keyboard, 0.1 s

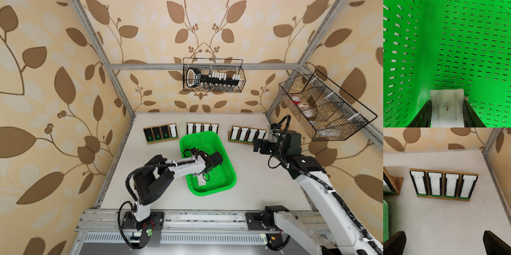R 370 564 362, 7 63 77, 100 -1 -9, 94. L 28 760 306, -16 92 37, 93 1 38, 38. Camera 792, -1 77 63, 100 1 0

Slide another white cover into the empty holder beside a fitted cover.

L> a1 r19 w1 x4
